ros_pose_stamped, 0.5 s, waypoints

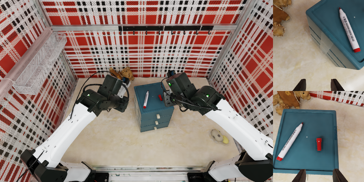R 304 -93 340, 69 17 -70, 25 -97 0, 37. L 296 123 302, 55 -31 -77, -48 -88 0, 35. Camera -123 56 881, 64 0 -77, 0 -100 -1
right_pose: {position: {x: 0.3045, y: -0.0934, z: 0.3396}, orientation: {x: -0.916, y: -0.116, z: -0.382, w: 0.047}}
right_gripper: {position: 0.0375}
left_pose: {position: {x: 0.2959, y: 0.1227, z: 0.3024}, orientation: {x: 0.913, y: -0.233, z: 0.325, w: 0.084}}
left_gripper: {position: 0.0353}

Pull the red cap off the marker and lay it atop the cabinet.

right_pose: {position: {x: 0.3053, y: -0.0926, z: 0.3376}, orientation: {x: -0.916, y: -0.117, z: -0.380, w: 0.045}}
right_gripper: {position: 0.0384}
left_pose: {position: {x: 0.2959, y: 0.1227, z: 0.3024}, orientation: {x: 0.913, y: -0.234, z: 0.324, w: 0.084}}
left_gripper: {position: 0.0373}
